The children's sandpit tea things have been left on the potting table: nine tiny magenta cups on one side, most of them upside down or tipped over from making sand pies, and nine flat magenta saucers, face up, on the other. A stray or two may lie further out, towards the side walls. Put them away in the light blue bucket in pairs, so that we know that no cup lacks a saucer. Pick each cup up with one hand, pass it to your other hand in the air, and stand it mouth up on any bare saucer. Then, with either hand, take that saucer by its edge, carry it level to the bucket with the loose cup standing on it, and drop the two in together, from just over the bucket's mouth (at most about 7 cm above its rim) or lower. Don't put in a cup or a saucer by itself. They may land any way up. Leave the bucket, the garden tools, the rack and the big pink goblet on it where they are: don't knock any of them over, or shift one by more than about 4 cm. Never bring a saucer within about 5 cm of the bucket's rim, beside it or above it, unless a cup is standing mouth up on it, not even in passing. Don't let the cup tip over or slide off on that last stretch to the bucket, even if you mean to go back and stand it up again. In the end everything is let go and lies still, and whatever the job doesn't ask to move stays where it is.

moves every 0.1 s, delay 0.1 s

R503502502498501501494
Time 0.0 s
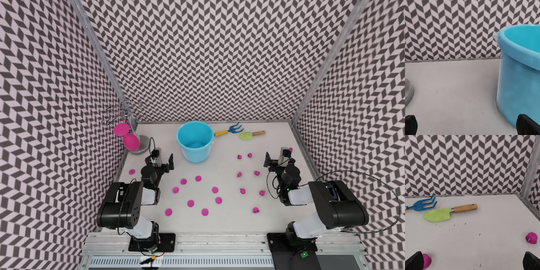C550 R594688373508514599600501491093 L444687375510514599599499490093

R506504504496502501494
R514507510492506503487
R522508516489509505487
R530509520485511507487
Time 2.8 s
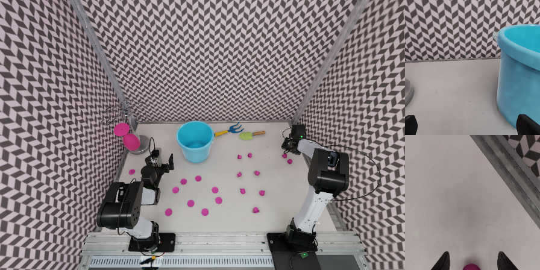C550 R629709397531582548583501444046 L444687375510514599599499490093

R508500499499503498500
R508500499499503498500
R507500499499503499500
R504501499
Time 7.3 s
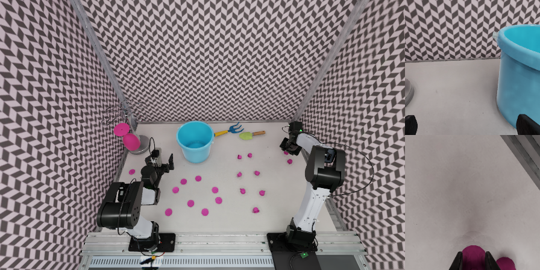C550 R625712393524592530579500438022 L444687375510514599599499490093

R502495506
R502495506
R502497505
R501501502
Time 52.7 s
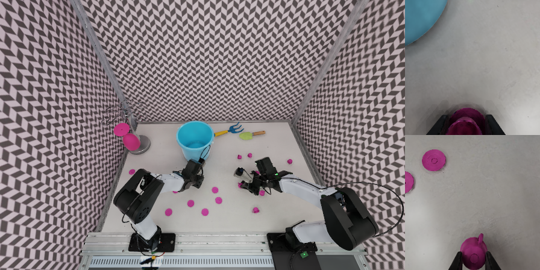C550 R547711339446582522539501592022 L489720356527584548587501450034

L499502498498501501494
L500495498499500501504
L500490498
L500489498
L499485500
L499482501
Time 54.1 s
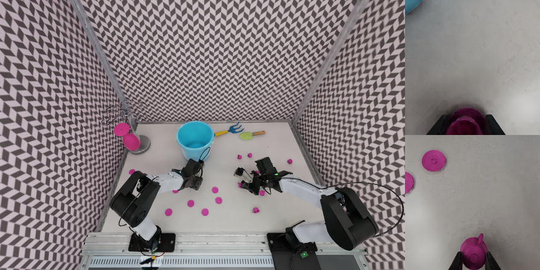C550 R547711339446581522539501592022 L487720350522590538586500449034

L510473518510499495500
L510472519511499495500
L510472520511499494500
L509475518510499495500
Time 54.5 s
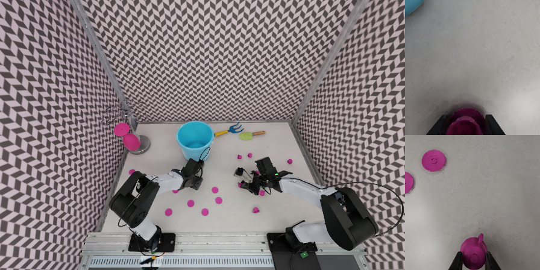C550 R547711339446581522539501592022 L487717352524588540586500449034

L506484514507499496500
L503493507504500499500
L500499503
hold
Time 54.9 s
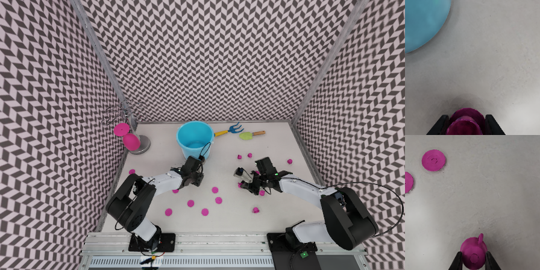C550 R547711339446582522539501592022 L489713355527585545586500450034

hold
hold
hold
hold
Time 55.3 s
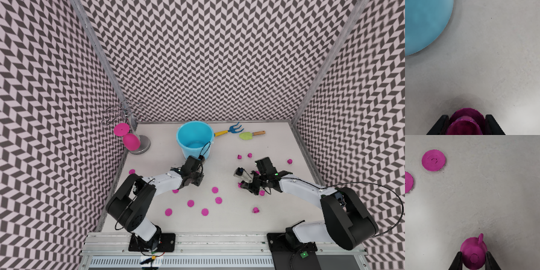C550 R547711339446582522539501592022 L489713355526585546586501450034

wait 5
R499498499498500500500 L500497498
R497497498497501500500 L500492496
R493493497492503499500 L499479495499501500500
R490489495487505499500 L500466494499502500500
R488488493483506499500 L500455497500503499500
R490489489481507499500 L499453498499504500500
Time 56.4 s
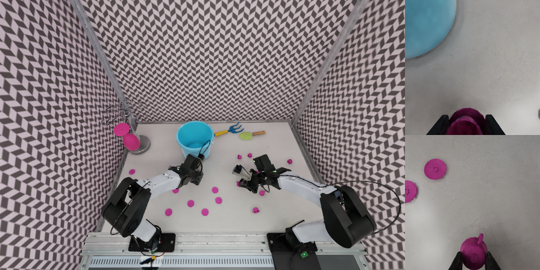C550 R543707341446582518542507590022 L489704356527583548586501449034

R492492485480508498500 L497459496497504501500
R491493483480507498500 L495463497495504502500
R491492484480507499500 L493464499494504502500
R491491485480507499500 L491462501494504502500
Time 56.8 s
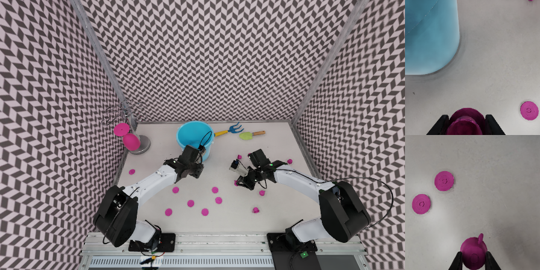C550 R540704340448585509548520585022 L489689358528583549585502447034

R494494486485505499500 L494474498495503501500
R493493486485505499500 L494476500495504501500
R493493485484505499500 L494477503494504501500
R490490487482506499500 L494467511495504500500
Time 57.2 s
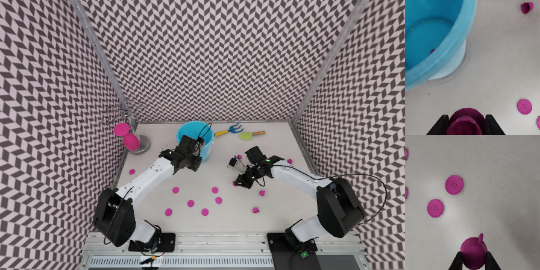C550 R538701338448586502552529580022 L488679361529583548584503445034

R493492488486505499500 L497478508495503500500
R493492487485505499500 L498488511494505501500
R493491485483505499500 L497494516492505502500
R490489486482505499500 L497488527493505501500
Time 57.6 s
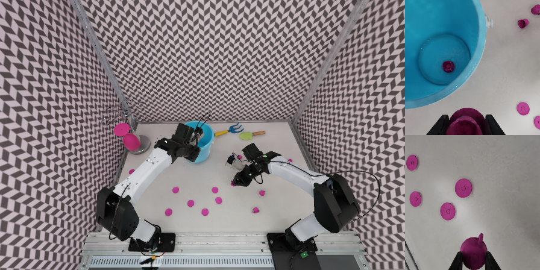C550 R535698337448585494557539572022 L487669368530583547582503443034

R493492487486504499500 L498491518495505500500
R493491486485504499500 L499497519495506500500
R493490485483505499500 L500505522494506500500
R490488487482505499500 L501506534494506500500
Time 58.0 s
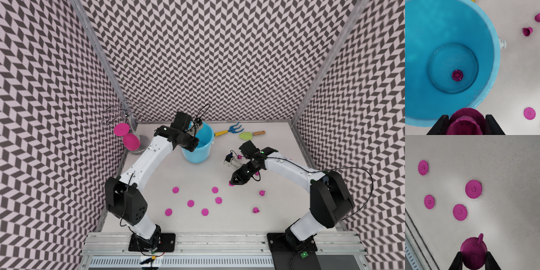C550 R532695336448584487560548564022 L486664378531583546580503441034

R487485485479507499500 L500510536495506499500
R485484482476508499500 L500512534495506499500
R484482481474509499500 L501512523495505499500
R484481480472509498500 L502511515496505499500
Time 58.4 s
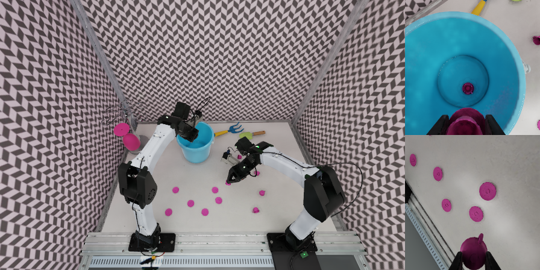C550 R526691335445581477564558551022 L485665391531584545579503438034

R485480480471509498500 L503509504496504498518
R485479480471509498500 L502506500496503498518
R485479479471509498500 L502505499496502498512
R485478478471510498500 L502505499496501498500
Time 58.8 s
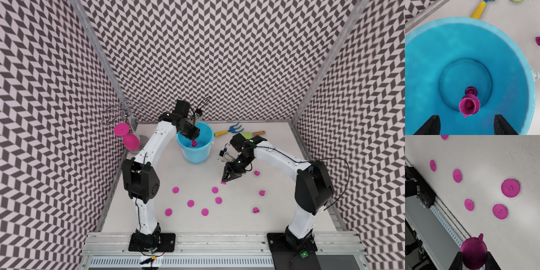C550 R520685334442574465567567531022 L486666393532584544577503436051

R485478479470510498500 L501506492498502498500
R484477480470510498500 L500506486500502497500
R485479482472509498500 L498504472505503496500
R486480482474508498500 L496492462511504494500
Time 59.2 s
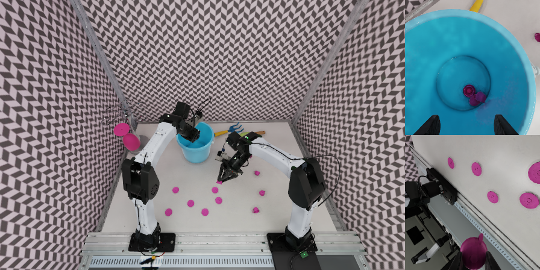C550 R515679331438564455568572509022 L485672388532586540576501436051

R489482483477507498500 L498479465516504493500
R490482485478506498500 L502474469521505492500
R489483486478506498500 L502481470521505492500
R489483487479506498500 L502491466519506493500
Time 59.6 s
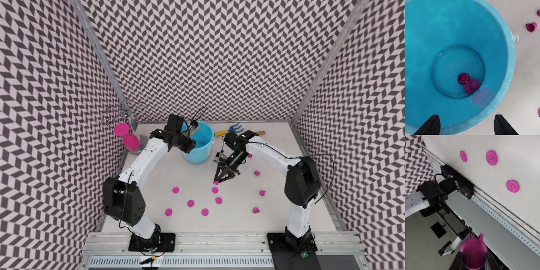C550 R511675329435556449568572491022 L481669374537578551575507435051

R489484486478506498500 L504491465520507492500
R488483486478506498500 L504489465521507492500
R488483488479506498500 L504489465521507492500
R488483488479506498500 L505488464521507492500
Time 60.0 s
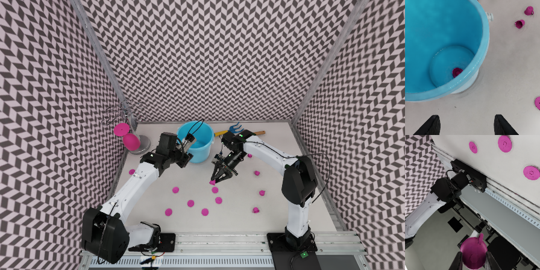C550 R508672327432548445568570478022 L479670362542569559573513433051

R488482489479506498500 L506490464520506493500
R488482489479506499500 L505491463519506493500
R486482490479506499500 L505491462519505493500
R486483491480506499500 L504492462519504494500
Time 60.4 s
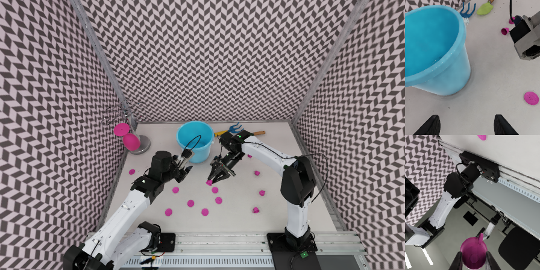C550 R503667325428538442566564461022 L479669346551552568569522431051

R486483492480506499500 L504493462519504494500
R488484492481506499500 L505493463518503494500
R489484491482506500500 L505493464517501494500
R491484490484505500500 L505493466516500495500
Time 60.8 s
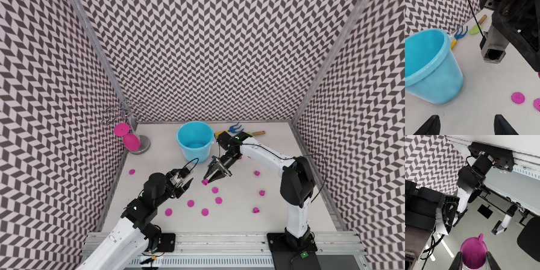C550 R499665325425529441564555446022 L481667331561534572564532431051

R494481491488504501500 L505492470515499494500
R496478492492502502500 L503492475514497494500
R498481493494502502500 L502492481513495494500
R499485492495501502500 L497493492509493495500
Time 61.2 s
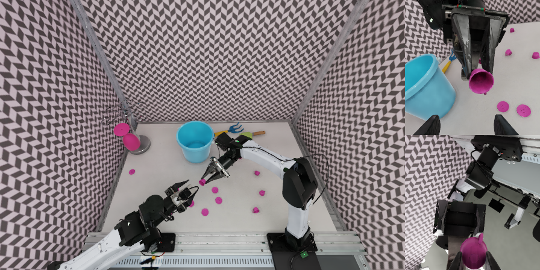C550 R497663325423524442562549439022 L487665318569519570559540430051

R501487492497500502500 L497490500509492495500
R502487492 L498488503509493495500
R502488492 L504487499510497494500
R503488491 L505488497509499494500
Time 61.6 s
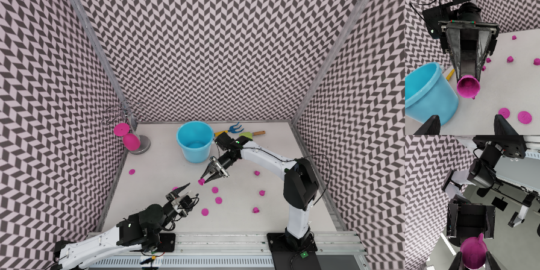C550 R496662325422523442561548437022 L488663316568512572562544435051

R503488491 L504488498508499494500
R503490492 L503489499506500495500
R502494495 L504490501506501495500
R501499497 L505491502505502496500
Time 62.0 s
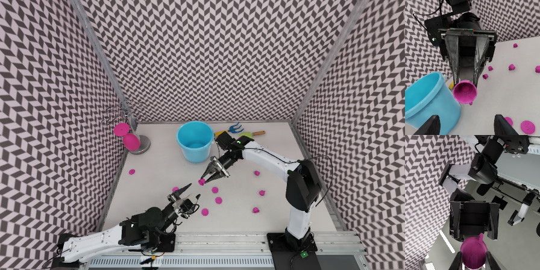C550 R497659323422521441560550438022 L489660315569504572563546438051

R501503499 L507492501505503496500
R501502499 L507494501504503497500
L507497499503503498500
L505499499502503498500
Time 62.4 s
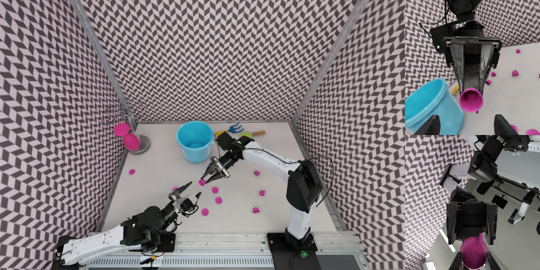C550 R497659322422521441561549437022 L490658316569501572563547439051

L504500498
L503501499
L502501499
hold
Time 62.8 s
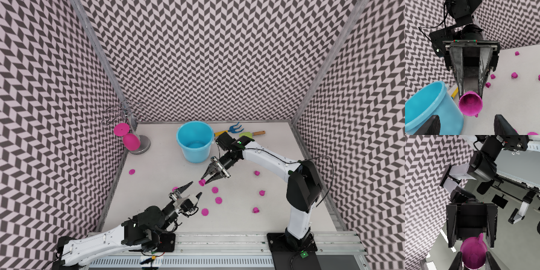C550 R497659322422521441561548437022 L491658316571499571562548438051

hold
hold
hold
hold
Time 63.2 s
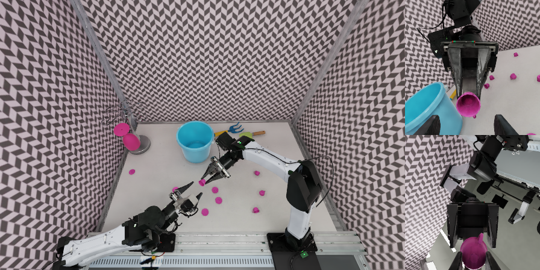C550 R497659322422521441561548437022 L491658316571498570562547438051

hold
L502502503
L505503506499499500500
L508503508
L510502508498499500500
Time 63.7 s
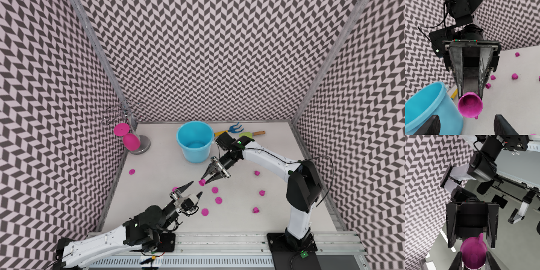C550 R497659322422521441561548437022 L492659317570499571563548439051

L508500506
L507497505
L506496506499500497500
L506496505499500497500
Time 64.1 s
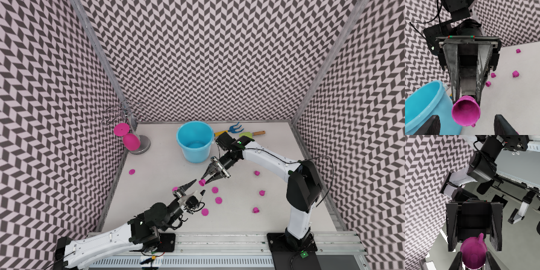C550 R497659322422521441561548437022 L494660320569501572563548439051

L506496504
L505495502499500497500
L503495502499500497500
L502495501
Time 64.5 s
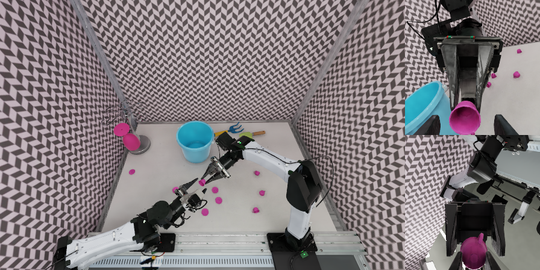C550 R497659322422521441561548437022 L495660321569501572563548439051

L501495500499500497494
L501496500499500498494
L501496500499500498487
L501497500499500499487
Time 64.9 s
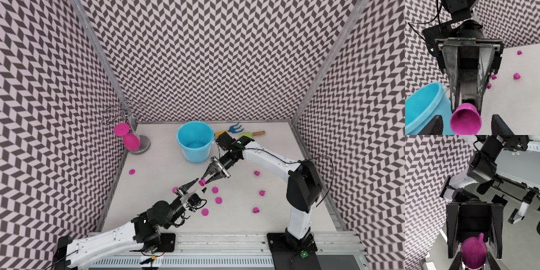C550 R497659322422521441561548437022 L495660321569500572563547439041

L500496500499500499490
L500496500
L500496500
L500497500
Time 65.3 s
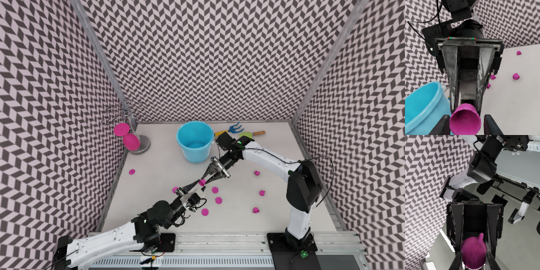C550 R497659322422521441561548437022 L496659321569500572564546438032

hold
L500500500500500500494
L500501500500500501494
L500501500500500501489
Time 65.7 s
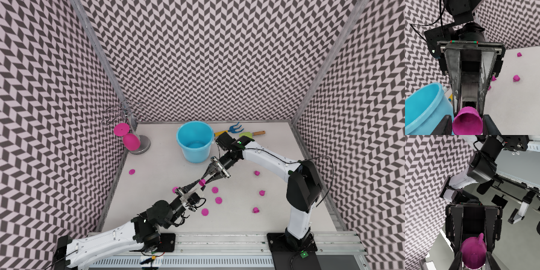C550 R497659322422521441561549437022 L496659321569500572564546438026

L500501500500500501492
L500501500500500500493
L500501500500500500494
L500501500500500500494
L500501500500500500504
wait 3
R499501500500500500515
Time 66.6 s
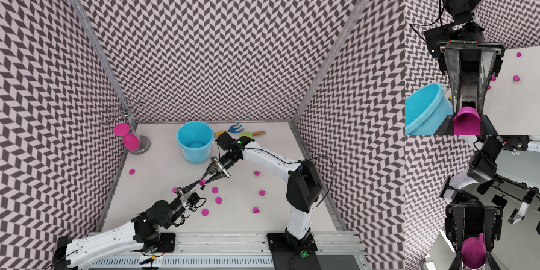C550 R497659322422521441561549437022 L496659321569500572564546438025

R499501500500500500515
R499501500500500500510
hold
hold
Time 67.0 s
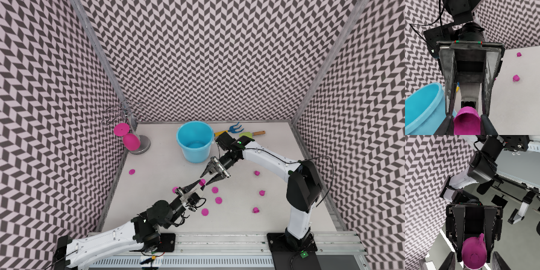C550 R497659322422521441561549438036 L496659321569500572564546438025

hold
R502501501 L499502499
R505500503 L497502498
R510498507 L495503497
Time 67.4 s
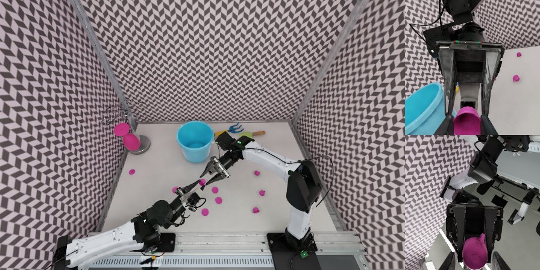C550 R497659322422521441561549438036 L496658321569499572564546438025

R514497510 L493504495
R523502509501500498500 L493513495496500504500
R530508506503499497500 L493520495493500507500
R536519498506498494500 L496527500489499509500
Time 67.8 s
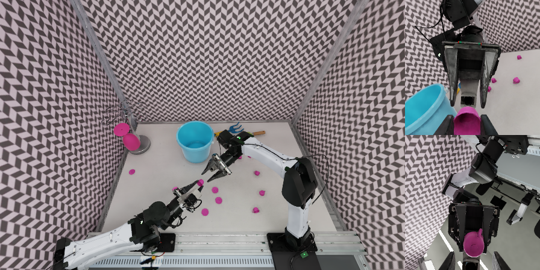C550 R501659326422522441561551439036 L493659319570500572564545438025

R538527492510496492500 L499529504486499510500
R539532488512495490500 L502526507485499510500
R541532486514494490500 L503524509484500509500
R543527487516493491500 L505522508484501508500
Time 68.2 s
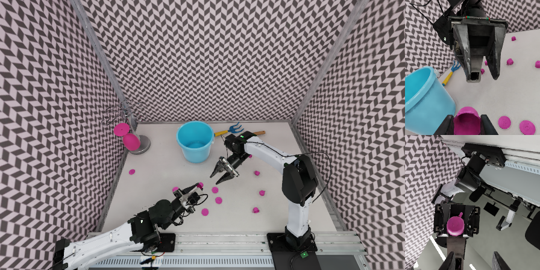C550 R510670325426533441567550445036 L494668321567518572560543433025

R543522488517492492500 L506521507484501507500
R545522490516491491500 L507520506484502506500
R546523490515490491500 L507518506485502506500
R547523490514490491500 L506517507485502505500
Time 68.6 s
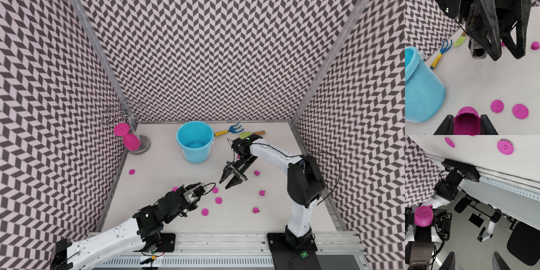C550 R521678324433547443574552457036 L495676325564536568557538427025

R549522490514489490500 L507517506485502505500
R550521490514489490500 L507517507485502505500
R549520491513489490500 L508517506485502505500
R550521491513488490500 L507517506485502506500
